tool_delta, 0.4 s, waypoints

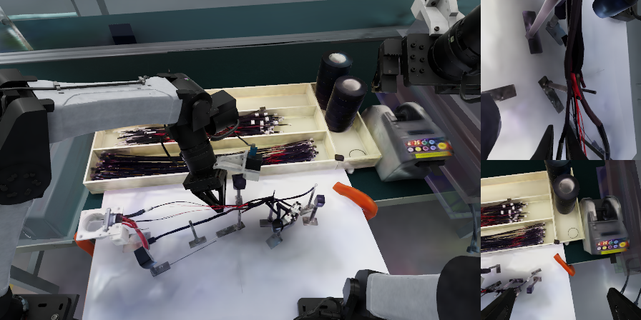R 255 278 343, 2 87 49, 100 0 -3, 95. L -44 529 272, 30 82 -49, -11 -48 -87, 13. Camera 596, 0 81 59, 100 0 0

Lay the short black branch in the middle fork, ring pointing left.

R500500500 L499501499500500501487
